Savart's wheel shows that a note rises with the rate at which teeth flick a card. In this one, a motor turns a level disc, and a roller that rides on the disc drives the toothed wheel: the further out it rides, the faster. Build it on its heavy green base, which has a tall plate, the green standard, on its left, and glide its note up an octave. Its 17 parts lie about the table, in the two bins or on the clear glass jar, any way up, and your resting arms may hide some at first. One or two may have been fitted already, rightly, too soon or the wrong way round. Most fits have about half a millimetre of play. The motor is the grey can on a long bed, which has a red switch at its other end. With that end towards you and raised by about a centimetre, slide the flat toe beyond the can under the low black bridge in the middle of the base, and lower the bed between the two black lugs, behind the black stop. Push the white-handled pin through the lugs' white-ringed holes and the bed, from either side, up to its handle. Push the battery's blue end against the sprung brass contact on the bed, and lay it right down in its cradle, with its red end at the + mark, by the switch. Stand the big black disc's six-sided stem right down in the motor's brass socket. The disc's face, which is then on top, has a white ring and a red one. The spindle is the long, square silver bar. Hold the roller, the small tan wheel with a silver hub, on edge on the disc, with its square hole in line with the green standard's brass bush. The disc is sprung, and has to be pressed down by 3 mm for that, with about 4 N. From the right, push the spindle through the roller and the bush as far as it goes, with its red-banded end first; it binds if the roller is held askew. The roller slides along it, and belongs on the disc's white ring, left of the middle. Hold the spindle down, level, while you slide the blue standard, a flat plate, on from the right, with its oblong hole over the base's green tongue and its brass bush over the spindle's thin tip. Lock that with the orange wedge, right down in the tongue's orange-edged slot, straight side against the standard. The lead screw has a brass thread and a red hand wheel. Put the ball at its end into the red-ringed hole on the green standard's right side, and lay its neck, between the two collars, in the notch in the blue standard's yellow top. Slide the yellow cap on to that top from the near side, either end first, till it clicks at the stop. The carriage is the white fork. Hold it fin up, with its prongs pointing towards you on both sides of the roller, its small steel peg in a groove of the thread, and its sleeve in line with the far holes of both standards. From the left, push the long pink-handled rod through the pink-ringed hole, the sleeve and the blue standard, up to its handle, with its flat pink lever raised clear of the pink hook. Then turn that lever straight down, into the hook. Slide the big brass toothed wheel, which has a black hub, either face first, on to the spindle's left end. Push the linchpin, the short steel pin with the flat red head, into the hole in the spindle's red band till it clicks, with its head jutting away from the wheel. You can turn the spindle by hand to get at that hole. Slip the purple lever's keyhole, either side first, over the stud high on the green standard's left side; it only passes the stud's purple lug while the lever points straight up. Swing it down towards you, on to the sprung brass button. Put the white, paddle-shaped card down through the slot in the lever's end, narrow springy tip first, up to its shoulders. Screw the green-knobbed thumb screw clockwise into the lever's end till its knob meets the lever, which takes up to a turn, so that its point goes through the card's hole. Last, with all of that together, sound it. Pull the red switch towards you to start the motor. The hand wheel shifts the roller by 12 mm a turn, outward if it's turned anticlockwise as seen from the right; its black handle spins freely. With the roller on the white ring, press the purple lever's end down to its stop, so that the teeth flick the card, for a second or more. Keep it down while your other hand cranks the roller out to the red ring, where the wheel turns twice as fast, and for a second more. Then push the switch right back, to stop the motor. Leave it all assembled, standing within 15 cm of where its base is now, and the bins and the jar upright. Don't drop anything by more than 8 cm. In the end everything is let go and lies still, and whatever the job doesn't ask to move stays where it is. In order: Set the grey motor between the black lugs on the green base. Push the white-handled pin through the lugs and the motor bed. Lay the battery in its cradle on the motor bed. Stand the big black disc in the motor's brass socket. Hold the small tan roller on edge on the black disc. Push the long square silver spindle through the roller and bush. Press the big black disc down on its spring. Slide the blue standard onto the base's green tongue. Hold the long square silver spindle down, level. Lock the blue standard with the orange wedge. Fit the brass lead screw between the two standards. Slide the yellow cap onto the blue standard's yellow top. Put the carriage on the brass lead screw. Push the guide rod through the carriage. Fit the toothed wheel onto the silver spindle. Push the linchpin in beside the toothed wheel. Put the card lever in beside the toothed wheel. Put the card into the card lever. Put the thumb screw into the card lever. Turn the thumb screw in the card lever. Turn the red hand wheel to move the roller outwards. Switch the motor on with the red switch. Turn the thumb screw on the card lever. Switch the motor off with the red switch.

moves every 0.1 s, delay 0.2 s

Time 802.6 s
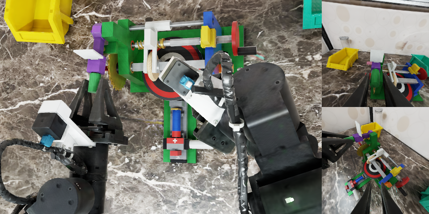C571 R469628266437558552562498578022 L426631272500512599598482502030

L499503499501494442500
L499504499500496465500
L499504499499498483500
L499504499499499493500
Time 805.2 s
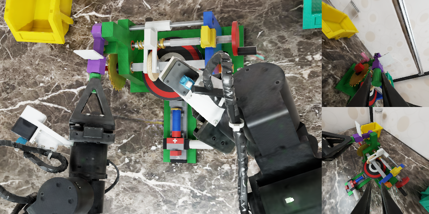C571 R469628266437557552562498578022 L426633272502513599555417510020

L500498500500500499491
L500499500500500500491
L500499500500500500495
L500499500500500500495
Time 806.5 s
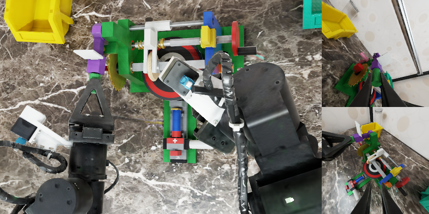C571 R469628266437557552562498578022 L426632271502513599557418509018

L500500502499505560500
L500500502499506564500
L500500502498506567500
L500500502498506568500
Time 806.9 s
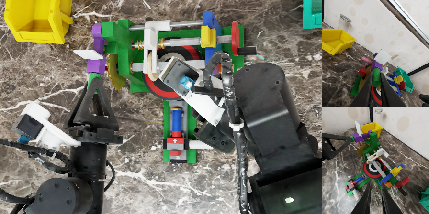C571 R469628266437557552562498578022 L426632272501513599586450505018

L500500501498506568500
L500500501499506568500
L500501501499506568500
L500501501499506568500
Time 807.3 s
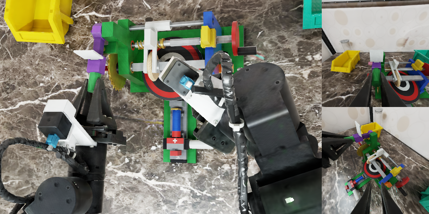C571 R469628266437557552562498578022 L425631272500512599599511498018

L499502500498506570500
L498503500498505572500
L497502500498505575500
L497502500499503558500
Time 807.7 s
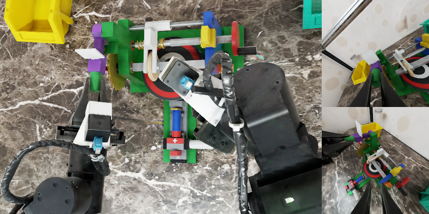C571 R469628266437557552562498578022 L426629272502510599572569492019

L497502500499501539500
L497502500500500523500
L497501500500499513500
L497501500500498508500
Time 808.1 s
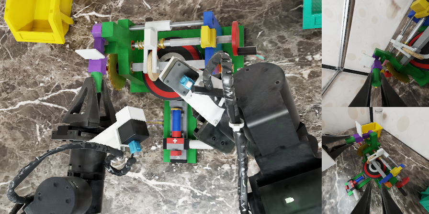C571 R469628266437557552562498578022 L427629272502510599535593490018

L497501500500498505500
L497501500500498502500
L497501500
L498501500
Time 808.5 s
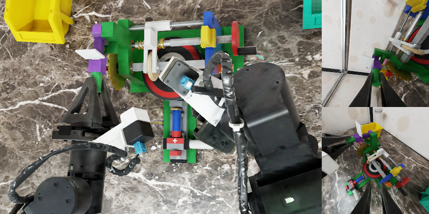C571 R469628266437557552562498578022 L427629272502510599529595490018

L498501500
L498501500
L497501501
L497501501
L498501501
L498501500
L498501500
L498501500
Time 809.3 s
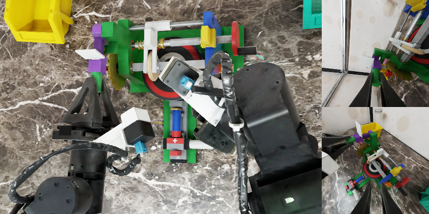C571 R469628266437557552562498578022 L427629272502510600528595490018

L498501500
L498501501
hold
L499500501500500509500
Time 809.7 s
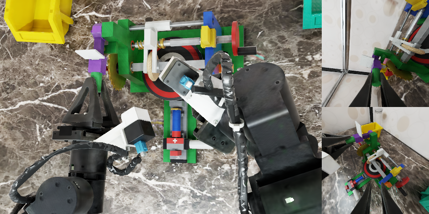C571 R469628266437557552562498578022 L427629272501510600528595490018

L499500500500501518500
L499500500499502526500
L499500501499503532500
L499500501499503528500
L499500500499502522500
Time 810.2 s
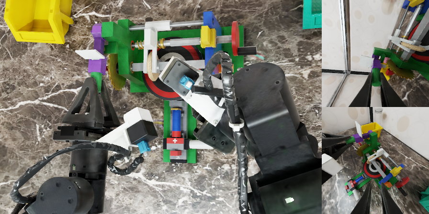C571 R469628266437557552562498578022 L427629272500509600517598491018

L499500500499502515500
L499500501499502512500
L500500500499502510500
L500500500500501509500
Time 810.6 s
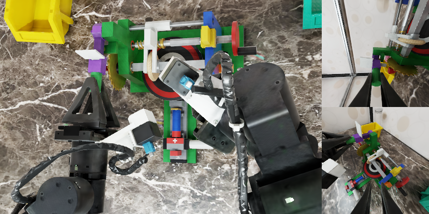C571 R469628266437557552562498578022 L427629272500509600506599491018

L500500501500501508500
L500500501500501506500
L500500500500501503500
hold
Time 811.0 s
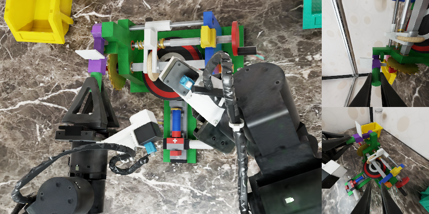C571 R469628266437557552562498578022 L427629272500509600500600491019

hold
hold
L500500500500501499522
L500500500500501499522
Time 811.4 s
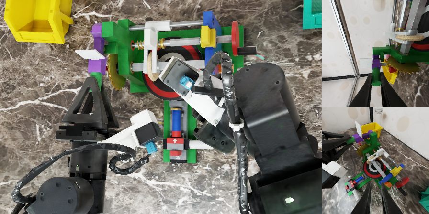C571 R469628266437557552562498578022 L427629272500509600497600491019

L503500500500502497514
L510499498500505495500
L512498498500505494500
L511498499500505494500
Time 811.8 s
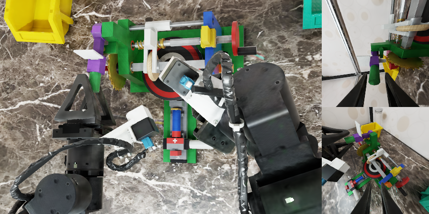C571 R469628266437557552562498578022 L424629273496509599493599490039

L509498499501504495500
L507497499501503496500
L505497499501502497500
L503497500
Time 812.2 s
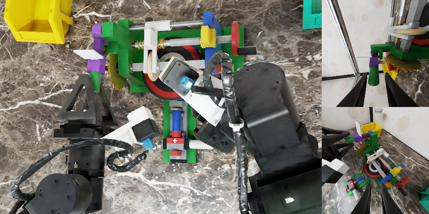C571 R469628266437557552562498578022 L425630273499510599496599490039

L501497500
L500497500
L500497501
L500497501
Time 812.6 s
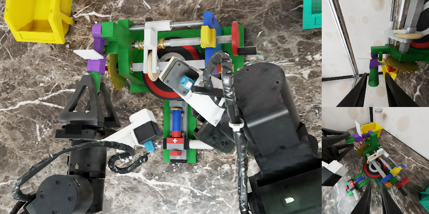C571 R469628266437557552562498578022 L426630273500510599497599490039

L500497501
L500498500
hold
hold
R507499502501493499518 L501498490
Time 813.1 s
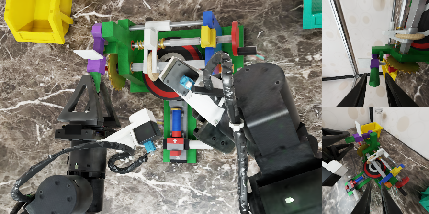C571 R469628266437557552562498578022 L426629273500510600498600490039

R513498505502486498518 L503497479500500499500
R522502512504480497510 L502497470
R528508521506477496500 L498500467500499499500
R520511512504480497500 L493505477499497501500
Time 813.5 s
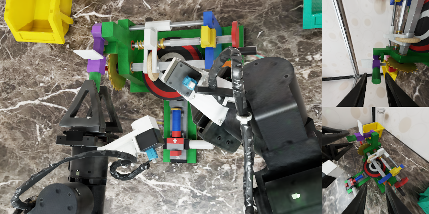C571 R471627267434557549557495582039 L428628269503508600499600492039

R518517508503481497500 L492510485494497500500
R519518507504481498500 L493512491489498499500
R521518513505482499500 L495512491486500498500
R527524514505482499500 L498512493486500494500
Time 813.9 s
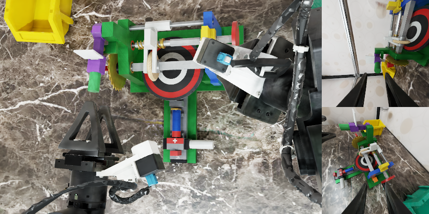C571 R480630273430558542544488589039 L429627262505509600502600491039

R528527510504481500500 L502514494485500492500
R523525505504482500500 L503516495486500492500
R518522500505480503500 L505516494485499489500
R512519496505478505500 L505514494485498485500
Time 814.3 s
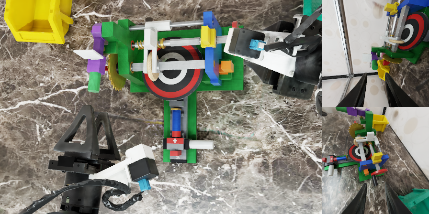C571 R491639281427558535529481594039 L429628260506520598511597479039

R505512494506477509500 L507512495485496482500
R500507492506478512500 L507511495486494481500
R497502489503484511500 L507512495486493480500
R496498489500490509500 L507514495486493481500
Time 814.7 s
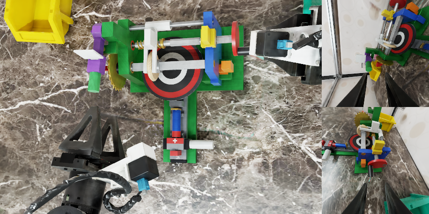C571 R495644282420554525511472595039 L431630259508531595528591468039

R498497490498495507500 L506518495485492481500
R499498493496497506500 L507520495485491482500
R500498494496498505500 L509521494484491482500
R500499495495499505500 L509520494485490483500
